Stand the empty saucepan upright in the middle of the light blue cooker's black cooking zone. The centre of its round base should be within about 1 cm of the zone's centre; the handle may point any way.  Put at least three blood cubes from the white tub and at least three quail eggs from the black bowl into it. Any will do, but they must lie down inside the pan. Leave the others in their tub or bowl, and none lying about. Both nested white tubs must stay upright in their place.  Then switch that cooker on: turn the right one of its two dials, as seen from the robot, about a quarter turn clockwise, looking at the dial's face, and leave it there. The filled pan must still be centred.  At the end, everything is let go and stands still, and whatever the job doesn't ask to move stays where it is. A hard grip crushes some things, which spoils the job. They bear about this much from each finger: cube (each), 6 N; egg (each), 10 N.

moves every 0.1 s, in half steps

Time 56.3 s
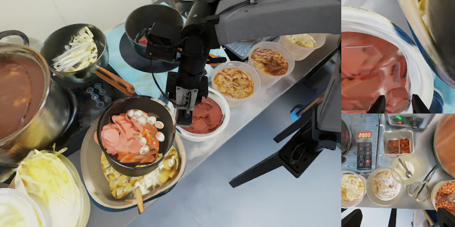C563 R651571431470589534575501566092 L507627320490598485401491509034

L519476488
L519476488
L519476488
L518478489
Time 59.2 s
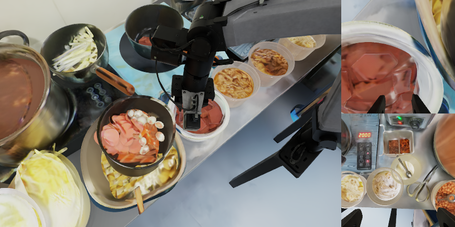C563 R651571431470589534575501566092 L510626317492598484400493505034

L493520496
L491520498502504506500
L491524498501504504500
L491524498501506504500
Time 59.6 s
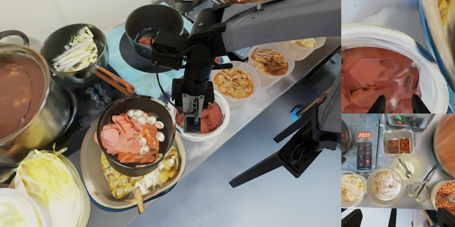C563 R651571431470589534575501566092 L510629316492598484400493505034

L489524499501506504500
L491526498501506502500
L492526500
L492530500
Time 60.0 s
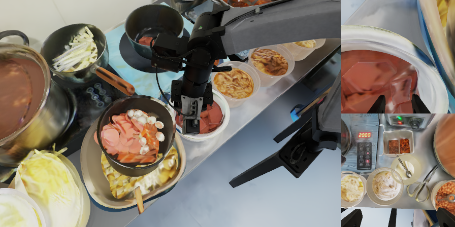C563 R651571431470589534575501566092 L510630316491598485400491504034

L493534498
L493538498
L493540498
L494538500
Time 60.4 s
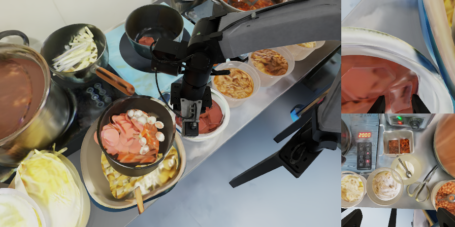C563 R651571431470589534575501566092 L509633315490598485401491504034

L496532499
L496524499
L496522501
L498520501
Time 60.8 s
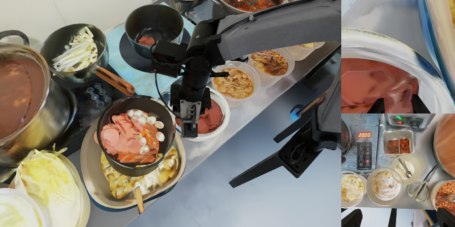C563 R651571431470589534575501566092 L509634315490598485401491504034

L498520501
L498520501
L498518501
L500512500
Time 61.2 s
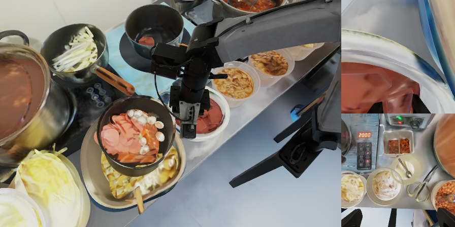C563 R651571431470589534575501566092 L509635315490598485401491507034

L500506500
L500506500
L500506500
L500500500
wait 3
L504500501499498490500
L508500500500494477500
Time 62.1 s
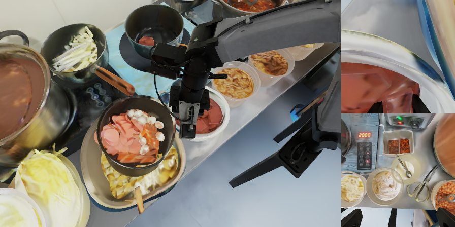C563 R651571431470589534575501566092 L509635315492598485401493507034

L508500500500494477500
L511500501499496484500
L511498501500496492500
L510498499500496494500
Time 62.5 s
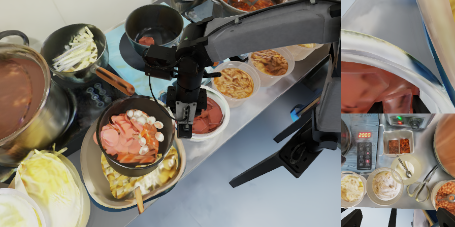C563 R651571431470589534575501566092 L508636315497599484400498507034

L510498499500496494500
L511498501500496494500
L511498501500496494500
L510498499500498494500
L508498500
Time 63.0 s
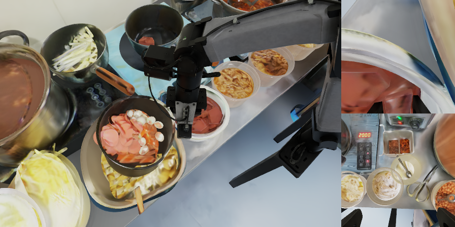C563 R651571431470589534575501566092 L509636315499599485400500506034

L508498500
L508498498
L506498498499498498486
L506498498499500498486
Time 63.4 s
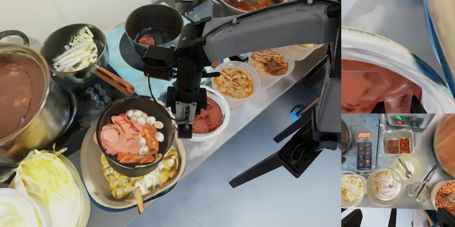C563 R651571431470589534575501566092 L509636315500599485400501505025

L506498498499500498492
hold
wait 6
L501476502
L502454506
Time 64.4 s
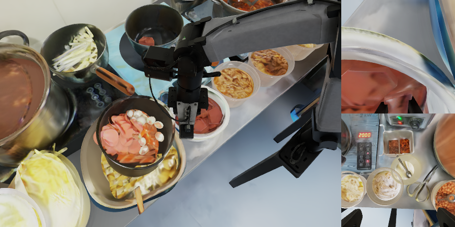C563 R651571431470589534575501566092 L511635315503599484400504505022

L496424514
L483400521501500510500
L475400536502512514500
L476412546502522516500
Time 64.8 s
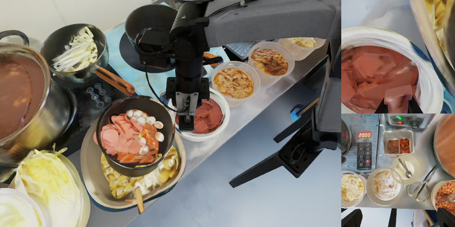C563 R651571431470589534575501566092 L510624316503599484400504506022

L475428559502536520500
L470440563501546525500
L460442563501552527500
L450436564501556533500
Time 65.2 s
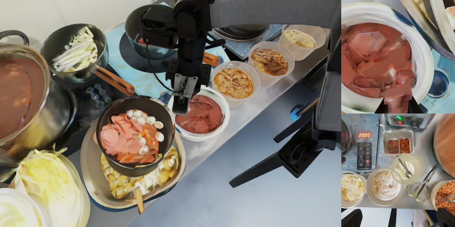C563 R651571431470589534575501566092 L509620325498599485403502524022

L440430567502556537500
L441434569503558539500
L436432574503558541500
L433430578504558545500
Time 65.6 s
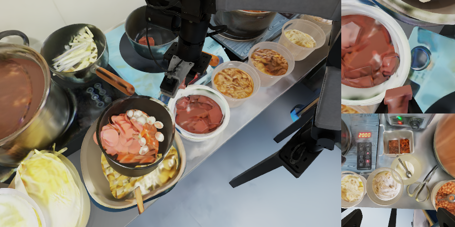C563 R651571431470589534575501566092 L507616333490599488412497547022

L431426584505558546500
L431428586507558546500
L432428588507558546500
L434428590507558546500
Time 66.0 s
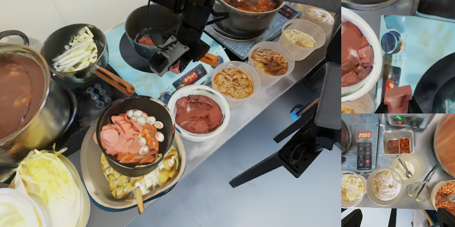C563 R651571431470589534575501566092 L504612343480598493428490568022

L438432588509558545500
L440434590509560545500
L443436591511560545500
L444432595513560546500
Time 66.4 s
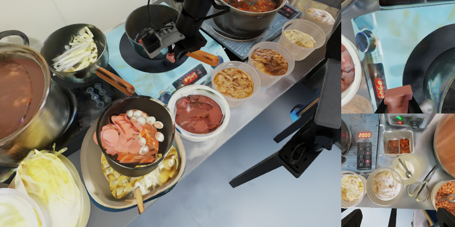C563 R651571431470589534575501566092 L501610351472596499448485584022

L448430600515560546500
L449426604515560546500
L454426607517560545500
L453422611520562546500
